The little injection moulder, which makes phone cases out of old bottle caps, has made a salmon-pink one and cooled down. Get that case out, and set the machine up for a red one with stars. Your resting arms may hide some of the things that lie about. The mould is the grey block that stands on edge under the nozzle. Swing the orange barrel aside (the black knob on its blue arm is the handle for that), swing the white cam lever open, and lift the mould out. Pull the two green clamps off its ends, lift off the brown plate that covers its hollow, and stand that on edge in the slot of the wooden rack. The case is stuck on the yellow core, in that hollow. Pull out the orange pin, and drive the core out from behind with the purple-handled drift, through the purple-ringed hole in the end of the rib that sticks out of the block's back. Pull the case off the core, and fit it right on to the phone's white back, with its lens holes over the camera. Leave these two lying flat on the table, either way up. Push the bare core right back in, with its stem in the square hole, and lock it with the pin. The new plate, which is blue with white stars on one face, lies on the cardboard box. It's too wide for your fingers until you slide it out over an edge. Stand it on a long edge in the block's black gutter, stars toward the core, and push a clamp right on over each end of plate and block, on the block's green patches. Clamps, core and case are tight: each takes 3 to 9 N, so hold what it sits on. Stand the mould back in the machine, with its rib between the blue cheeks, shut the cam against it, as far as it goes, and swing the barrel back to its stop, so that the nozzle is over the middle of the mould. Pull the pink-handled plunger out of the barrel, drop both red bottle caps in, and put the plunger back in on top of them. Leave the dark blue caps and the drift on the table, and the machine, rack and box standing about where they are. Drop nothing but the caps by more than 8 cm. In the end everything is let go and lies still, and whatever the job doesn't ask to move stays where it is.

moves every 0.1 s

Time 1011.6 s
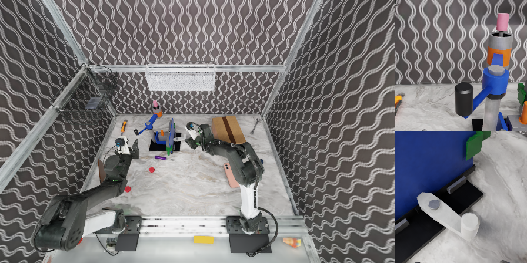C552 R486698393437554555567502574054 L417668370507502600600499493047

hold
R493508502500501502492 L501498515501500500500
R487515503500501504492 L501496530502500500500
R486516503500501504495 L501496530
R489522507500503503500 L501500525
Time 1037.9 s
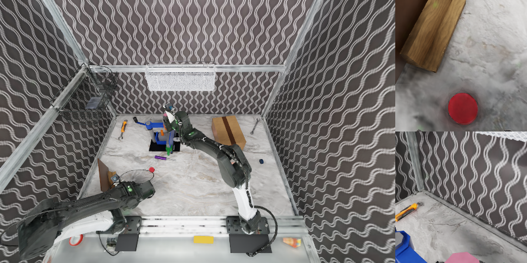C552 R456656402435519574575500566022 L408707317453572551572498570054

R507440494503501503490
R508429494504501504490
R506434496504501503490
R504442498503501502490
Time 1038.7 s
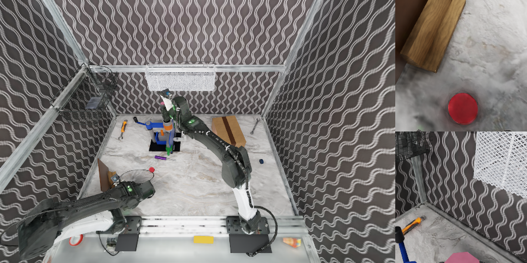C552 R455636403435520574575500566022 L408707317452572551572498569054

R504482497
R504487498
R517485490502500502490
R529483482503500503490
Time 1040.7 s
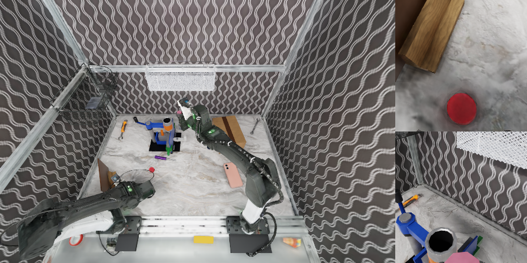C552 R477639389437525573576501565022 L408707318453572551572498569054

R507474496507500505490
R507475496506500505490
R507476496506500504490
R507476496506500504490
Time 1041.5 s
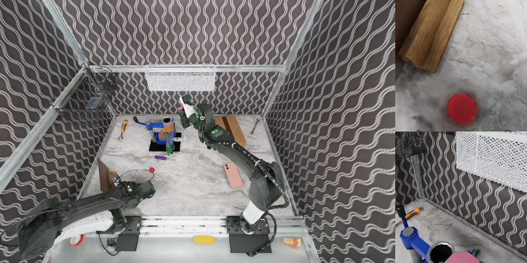C552 R479630388435517574576500566022 L408707318453572551572498569054

R499506501
R499506501
R499505501
R499505501
R499505501
R499505501
R499505501
R500505501
R500505501
R499505501
R499505501
R499505501
R500504501
R499504501
R499504501
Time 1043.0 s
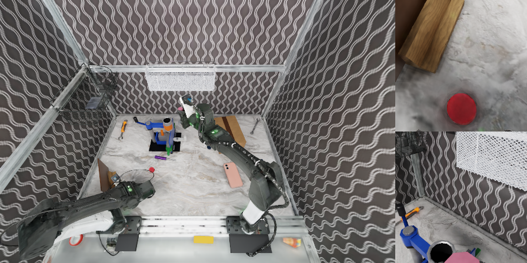C552 R479631388435518574575500566022 L408707318453572551572498569054

R499503501
hold
hold
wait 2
L496506501
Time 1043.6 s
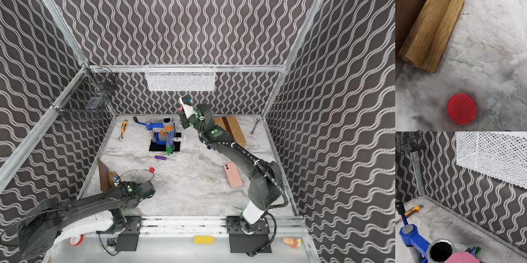C552 R479632388436519574575500566022 L408707318453572551572498569054

L493512502499501501500
L491515503
L492516503
L494514505
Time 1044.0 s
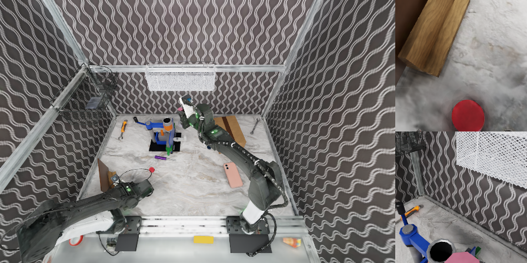C552 R479632388436519574575500566022 L406710318452572550572500570054

L495514506
L495514505
L496514506
L497514505
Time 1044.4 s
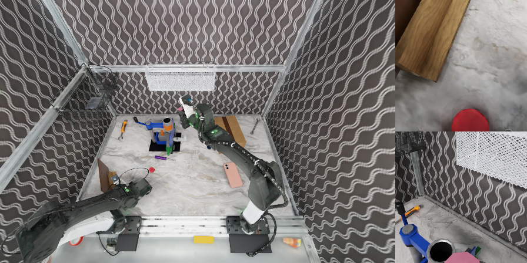C552 R479632388436519574575500566022 L404713319452572550572500570054

L497515504
L500513505501501499500
L503511507502500498500
L503511506502500498500
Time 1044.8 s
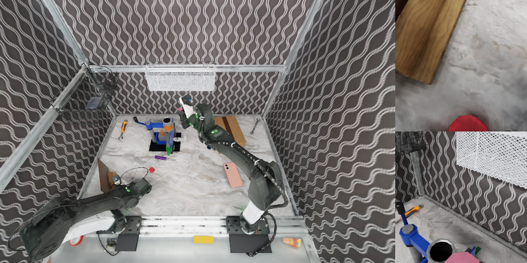C552 R479632388436519574575500566022 L404717321452572550572500569054

L501513503
L499511501
L499508500
L499505500
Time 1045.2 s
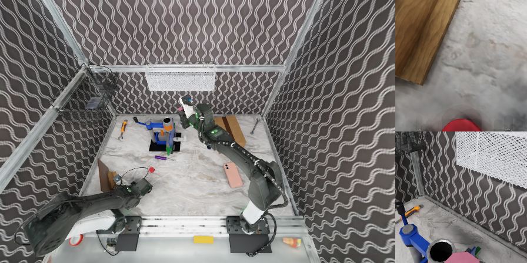C552 R479632388436519574575500566022 L404719322452571551572499569054

L499505498
L499505498
L499505497
L499505497499500499470
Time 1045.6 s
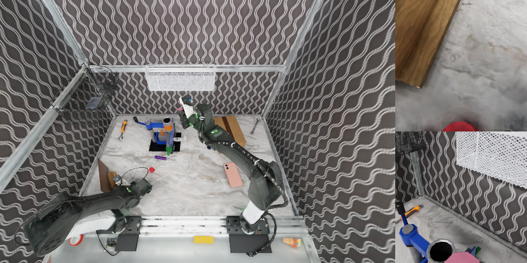C552 R479632388436519574575500566022 L404719322452570552572498569048

L500505496499500499470
L501505497498500498483
L502505497498500497495
L502505497498500497495
L502505497498500497495
L502505497498500497505
L502505497498500497500
L505484501499501497500
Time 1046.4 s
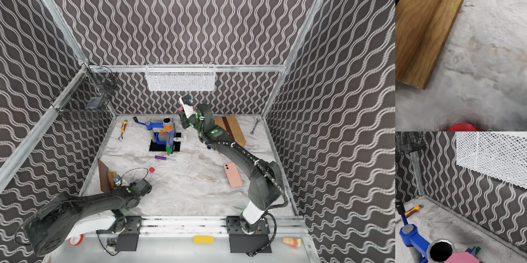C552 R479632388436519574575500566022 L403719322451570552572499569030

L507464504499502496500
L515455517499508497500
L520457527497514501500
L523465533494520505500
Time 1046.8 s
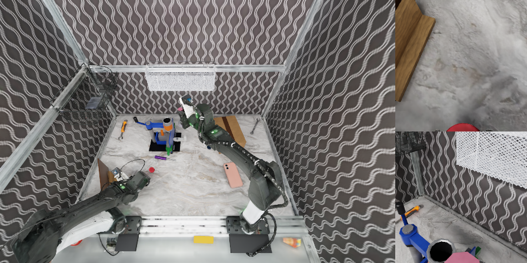C552 R479632388436519574575500566022 L408707328459570558575490565030

L528466540494523505500
L533461547496525504500
L538455551499526502500
L539452552500527501500
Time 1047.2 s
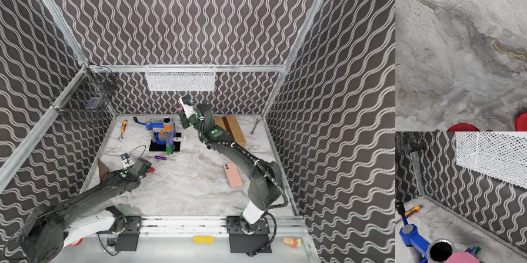C552 R479632388436519574575500566022 L416698339467573560587499549030

L538451551501526500500
L537449550501526500500
L538448549501526500500
L538446549502526499500
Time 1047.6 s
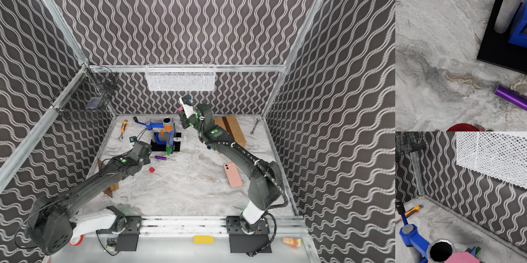C552 R479632388436519574575500566022 L428682356483573566597500526030

L538446547502525499500
L537447546502525499500
L538449545502526500500
L535456542502524499500
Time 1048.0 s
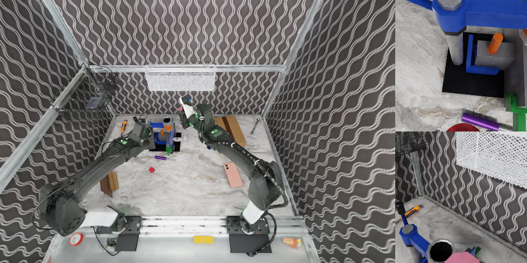C552 R479632388436519574575500566022 L438668371497573568600499504030

L533463538502523499500
L530469533502520499500
L530473533502520499500
L530475534503520498500
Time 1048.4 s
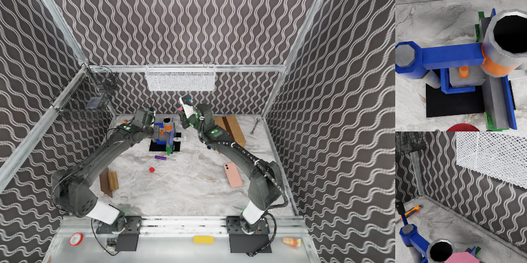C552 R479632388436519574575500566022 L447663382509575566599500486030

L528477534503519498500
L522480523504515498500
L520480520505513497500
L518479518505511497500
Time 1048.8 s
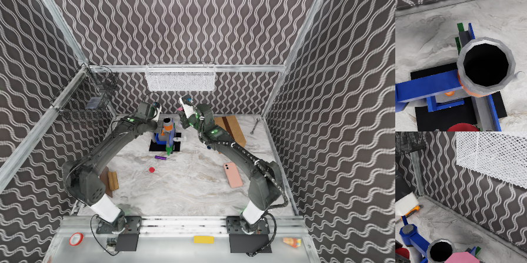C552 R479632388436519574575500566022 L452662387517576563597500474030

L517477522506510496500
L515478521506509497500
L513480516505508497500
L512480514505507497500
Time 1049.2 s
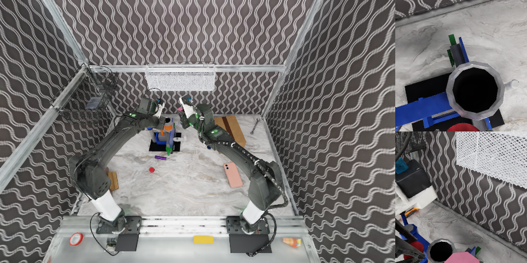C552 R479632388436519574575500566022 L455660393522576562594500467030

L512480514505506496500
L511481514506506496500
L511481514506506497500
L510481513506505497500
